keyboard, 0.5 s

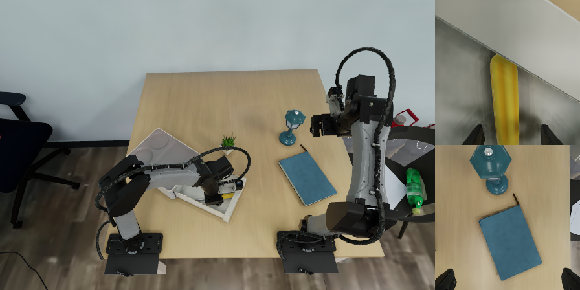R 339 627 479, 0 89 46, 100 0 1, 93. L -22 903 361, 22 98 2, 11 -1 -99, 51. Camera 930, -2 83 56, 100 3 0

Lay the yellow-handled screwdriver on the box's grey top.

L> a1 s1 x42
